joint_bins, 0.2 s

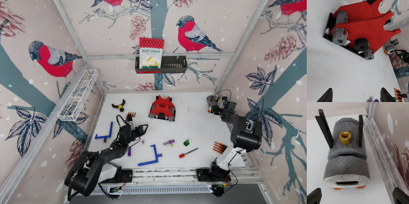R joints -22 104 57 11 -8 -6, 461 -473 94, 78 -18 -60, -22 -98 1, 92. L joints -23 70 13 36 18 -47, 292 134 123, 71 -61 -35, -17 -63 75, 60. Camera -124 54 897, 64 1 -77, -1 -100 -2

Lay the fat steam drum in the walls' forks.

128 128 128 128 127 128 254 128 128 128 128 128 128 165
